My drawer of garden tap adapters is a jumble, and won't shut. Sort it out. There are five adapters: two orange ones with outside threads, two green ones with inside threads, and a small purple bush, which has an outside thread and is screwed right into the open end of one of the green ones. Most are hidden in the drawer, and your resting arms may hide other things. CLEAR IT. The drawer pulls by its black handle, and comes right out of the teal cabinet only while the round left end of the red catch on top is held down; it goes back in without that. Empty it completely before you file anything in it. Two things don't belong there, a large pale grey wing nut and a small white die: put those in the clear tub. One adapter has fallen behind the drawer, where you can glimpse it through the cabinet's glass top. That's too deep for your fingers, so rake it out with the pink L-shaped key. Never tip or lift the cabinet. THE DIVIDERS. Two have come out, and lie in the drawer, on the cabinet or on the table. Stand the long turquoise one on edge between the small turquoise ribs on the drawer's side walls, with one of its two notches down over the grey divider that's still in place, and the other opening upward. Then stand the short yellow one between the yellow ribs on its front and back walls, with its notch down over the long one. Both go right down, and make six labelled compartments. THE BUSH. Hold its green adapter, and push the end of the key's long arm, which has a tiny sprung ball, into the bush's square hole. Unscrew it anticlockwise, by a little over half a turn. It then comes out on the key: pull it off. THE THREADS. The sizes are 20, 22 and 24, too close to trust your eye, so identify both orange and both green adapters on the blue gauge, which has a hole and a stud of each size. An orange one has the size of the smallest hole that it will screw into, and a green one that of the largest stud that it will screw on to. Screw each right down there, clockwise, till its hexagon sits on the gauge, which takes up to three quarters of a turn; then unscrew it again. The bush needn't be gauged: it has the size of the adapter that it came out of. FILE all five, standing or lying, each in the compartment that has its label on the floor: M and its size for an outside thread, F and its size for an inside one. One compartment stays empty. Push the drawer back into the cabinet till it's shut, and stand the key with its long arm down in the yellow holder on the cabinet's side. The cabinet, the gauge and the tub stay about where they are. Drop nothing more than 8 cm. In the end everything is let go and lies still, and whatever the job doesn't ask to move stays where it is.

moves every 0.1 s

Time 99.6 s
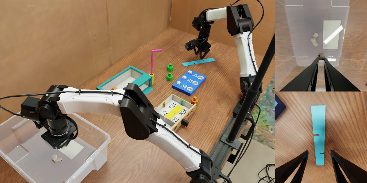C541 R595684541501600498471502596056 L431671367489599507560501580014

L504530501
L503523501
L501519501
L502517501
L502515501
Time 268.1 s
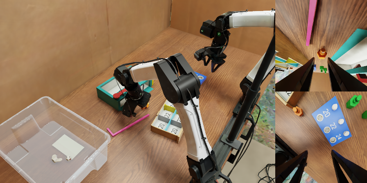C541 R591662478492600496466501594060 L507682435527589537418502557034

L502490504503499499500
L501496502
hold
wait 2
L499504500501504500500
L498506501501508499500
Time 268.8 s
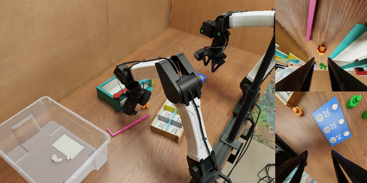C541 R591662478492600496466501594060 L508680436528588539417501556034

L497507501502510499500
L494510503502512499500
L494514503502513499500
L494515503502513499500
L496512502502509499500
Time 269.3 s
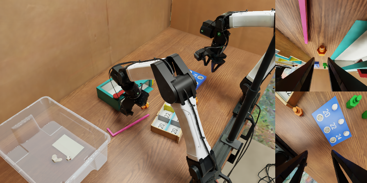C541 R591662478492600496466501594060 L507681436534586537425501566034

L496509503502506500500
L497507502501504500500
L497508502500503500500
L497508502
L497508502
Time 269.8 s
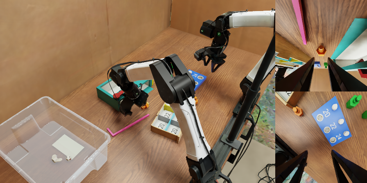C541 R591662478492600496466501594060 L506682437535586537427500568034

L497507501
L498505500
L499501500
hold
hold
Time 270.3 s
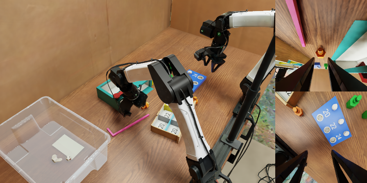C541 R591662478492600496466501594060 L506683437536586537428500569034

L503507498
L505512497
L506513495
L509517493498500498500
L509517495
L509515495498500498500
